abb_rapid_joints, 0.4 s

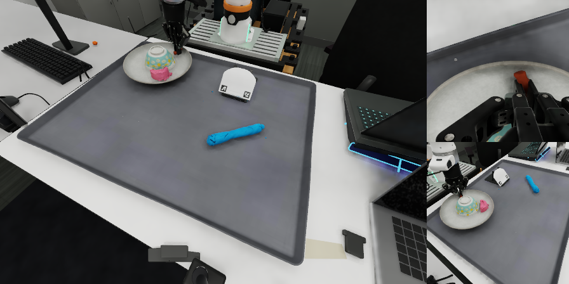R joints -25 -9 6 -166 -7 160 2, 335 -117 53, 1 -6 -100, 28 96 -5, 10. Camera 900 302 416, -51 -23 -83, -43 90 2
MoveAbsJ [-24.9,-9.0,6.4,-166.0,-6.5,159.8,2.4], vmax, fine, tool0;
g_MoveTo 9.8;

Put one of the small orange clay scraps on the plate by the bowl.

MoveAbsJ [-26.4,-7.9,7.5,-165.4,-7.0,160.8,2.9], vmax, fine, tool0;
g_MoveTo 0.0;
